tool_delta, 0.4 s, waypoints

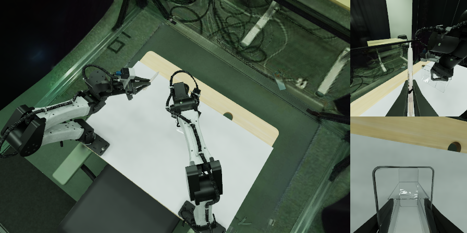R 55 902 280, 15 97 19, 89 -5 -45, 60. L -110 781 384, 98 5 22, 22 -1 -98, 9. Camera 996, 0 96 29, 100 0 0

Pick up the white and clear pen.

R451491475513507472489 L515500495500510500494
